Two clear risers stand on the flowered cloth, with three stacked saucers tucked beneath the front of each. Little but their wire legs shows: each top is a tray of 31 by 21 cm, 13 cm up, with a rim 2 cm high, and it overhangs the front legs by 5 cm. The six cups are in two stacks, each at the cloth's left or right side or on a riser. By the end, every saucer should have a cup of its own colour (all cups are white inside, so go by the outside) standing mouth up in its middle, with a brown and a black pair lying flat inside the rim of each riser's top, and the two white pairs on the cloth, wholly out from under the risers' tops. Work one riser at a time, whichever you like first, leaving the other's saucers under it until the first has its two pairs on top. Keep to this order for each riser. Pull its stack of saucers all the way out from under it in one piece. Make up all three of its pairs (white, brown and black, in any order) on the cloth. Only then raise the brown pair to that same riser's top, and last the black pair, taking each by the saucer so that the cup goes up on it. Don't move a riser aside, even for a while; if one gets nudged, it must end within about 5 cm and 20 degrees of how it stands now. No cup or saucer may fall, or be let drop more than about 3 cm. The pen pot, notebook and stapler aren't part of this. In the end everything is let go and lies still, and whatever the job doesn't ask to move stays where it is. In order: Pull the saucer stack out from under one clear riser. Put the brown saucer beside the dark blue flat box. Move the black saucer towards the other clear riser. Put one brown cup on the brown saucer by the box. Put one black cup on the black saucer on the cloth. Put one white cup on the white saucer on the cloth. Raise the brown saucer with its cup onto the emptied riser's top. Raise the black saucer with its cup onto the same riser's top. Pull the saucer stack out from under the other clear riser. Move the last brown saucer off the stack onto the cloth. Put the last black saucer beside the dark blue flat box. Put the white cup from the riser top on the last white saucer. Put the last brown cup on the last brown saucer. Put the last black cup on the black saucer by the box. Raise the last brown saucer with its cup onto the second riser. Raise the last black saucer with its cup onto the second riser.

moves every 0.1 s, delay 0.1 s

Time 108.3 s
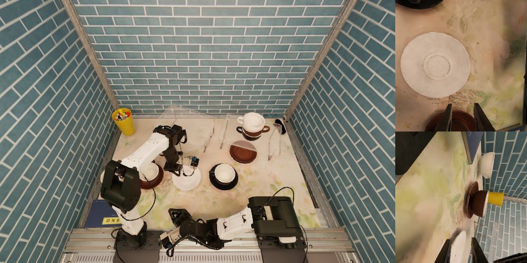C550 R471705309428541556467409525028 L478691348521596483486486402026

L460499496502495507500
L452499495502494508500
L461498496502495507500
L462498496502496507500
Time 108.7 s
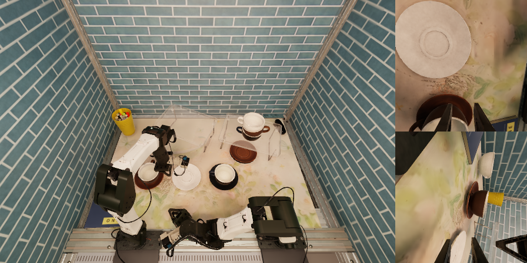C550 R471705309428541556467409525028 L466691348518597486495487401026

L460500494501495507500
L453500493501494508500
L462499495501495507500
L464498496502496508500
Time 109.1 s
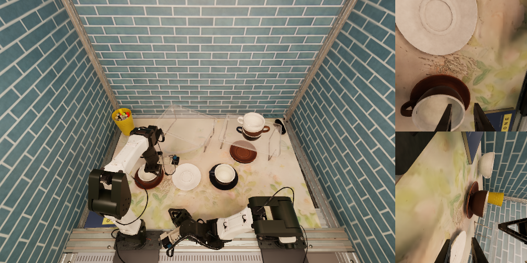C550 R471705309428541556467409525028 L456691348516598489502488401026

L461499497503496508500
L454500498504494508500
L462499499504495507500
L464500500505496507500
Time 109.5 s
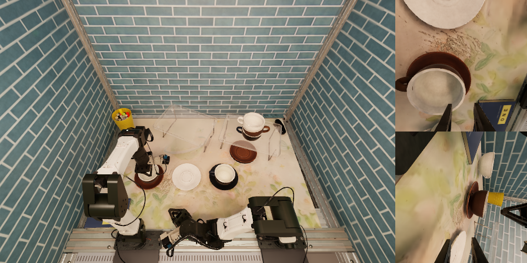C550 R471705309428541556467409525028 L443691348512599492512491401026

L462501499505496507500
L454501498505494508500
L462500499504496507500
L464501498504496507500
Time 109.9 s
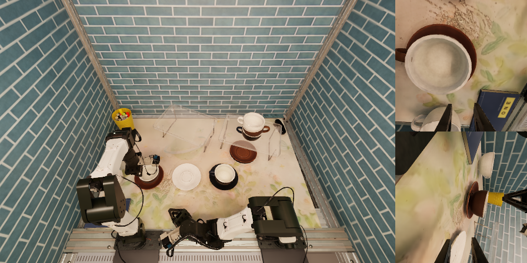C550 R471705309428541556467409525028 L431691348508600497521495402026

L462502497504496507500
L455503495505494507500
L463502497504495507500
L465504495502495506500
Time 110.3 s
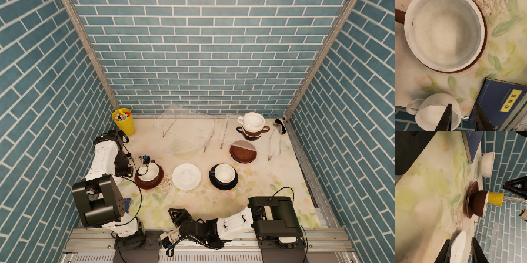C550 R471705309428541556467409525028 L419693346505600500529499404026

L464507493501495505500
L459511489499493505500
L455512490499492505500
L458512494499494504500
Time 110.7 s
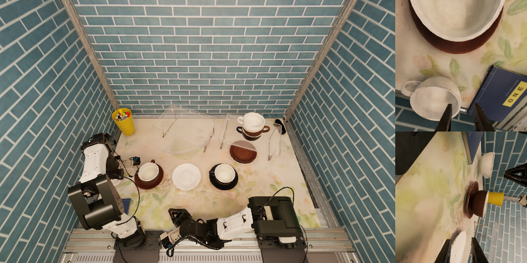C550 R471705309428541556467409525028 L409694344503600503537501407026

L463512497499495504500
L467509499500496504500
L472505501501497505500
L481506501500499504500
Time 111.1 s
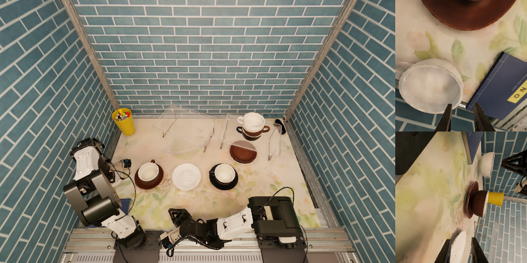C550 R471705309428541556467409525028 L400697342503600502543501410026

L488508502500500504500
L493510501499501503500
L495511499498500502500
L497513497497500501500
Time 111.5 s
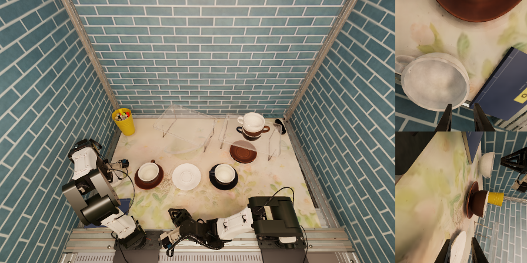C550 R471705309428541556467409525028 L398699343501600504543503410026

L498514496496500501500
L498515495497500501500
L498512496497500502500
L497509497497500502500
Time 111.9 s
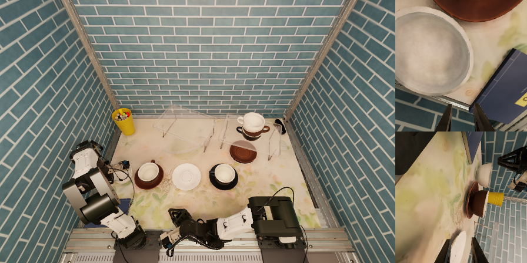C550 R471705309428541556467409525028 L398702343502600503543502410026

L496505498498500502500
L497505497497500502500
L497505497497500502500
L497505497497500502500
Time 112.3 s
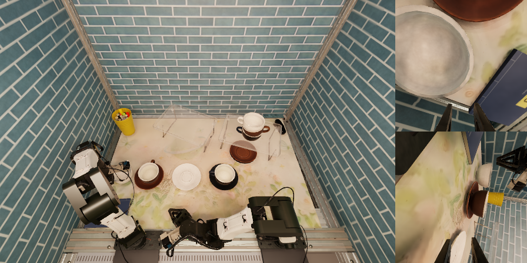C550 R471705309428541556467409525028 L398702343502600503543502410026

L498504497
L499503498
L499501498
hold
